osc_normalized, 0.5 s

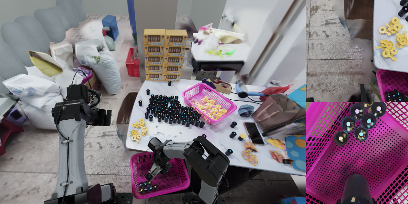R 164 -6 -27, -14 16 -98, 65 76 3, 27. L 276 276 318, 50 1 -87, 0 -100 0, 92. Camera -96 19 846, 68 2 -74, 3 -100 0

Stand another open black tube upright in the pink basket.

[-0.046, 0.030, -0.188, -0.007, 0.011, 0.109, 0.64, 0.000, 0.000, 0.000, 0.000, 0.000, 0.000, -1.00]
